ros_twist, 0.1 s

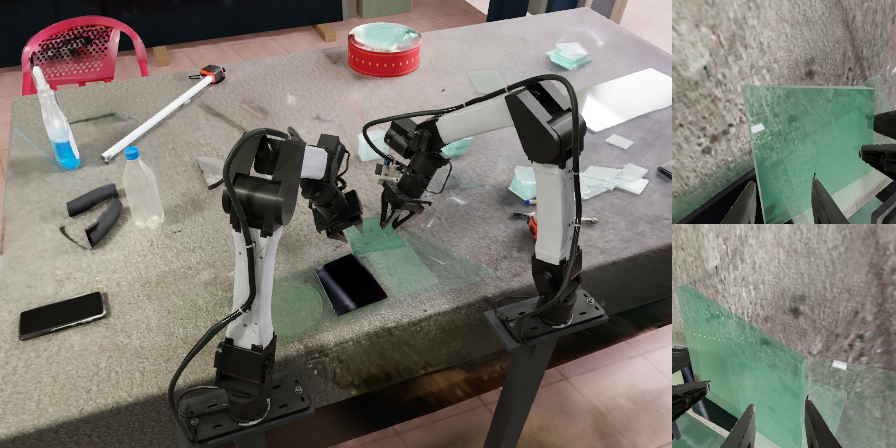R 314 -94 58, 1 43 -90, 12 -90 -43, 31. L 311 -7 56, 3 -46 -89, -19 -87 45, 34. Camera -571 351 891, 72 -26 -65, -34 -94 0

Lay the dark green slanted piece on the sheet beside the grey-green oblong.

right_twist: {linear: {x: -0.069, y: -0.116, z: -0.009}, angular: {x: -0.03, y: 0.04, z: 0.08}}
right_gripper: {position: 0.030}
left_twist: {linear: {x: -0.076, y: -0.114, z: 0.004}, angular: {x: -0.03, y: 0.00, z: 0.12}}
left_gripper: {position: 0.033}
